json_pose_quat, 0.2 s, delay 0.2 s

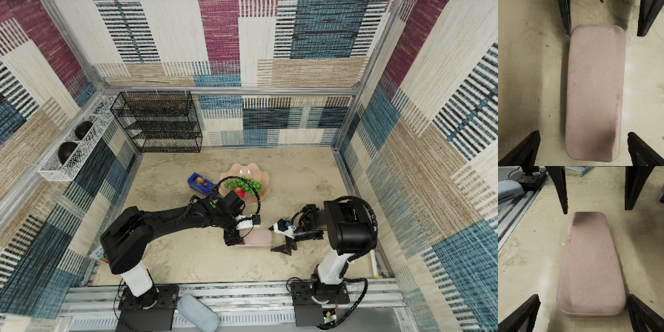R 193 -153 34, -1 91 -40, 100 0 -3, 84. L 213 -27 68, 3 -43 -90, -100 -2 -3, 84. Camera -123 -60 895, 64 0 -77, -2 -100 -1
{"right": {"position": [0.193, -0.153, 0.034], "rotation": [0.394, -0.599, -0.586, -0.377], "gripper": 0.084}, "left": {"position": [0.213, -0.027, 0.068], "rotation": [0.143, 0.695, -0.685, 0.165], "gripper": 0.084}}

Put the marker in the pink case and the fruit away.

{"right": {"position": [0.199, -0.150, 0.019], "rotation": [0.388, -0.599, -0.586, -0.383], "gripper": 0.083}, "left": {"position": [0.203, -0.026, 0.038], "rotation": [0.150, 0.690, -0.693, 0.143], "gripper": 0.085}}
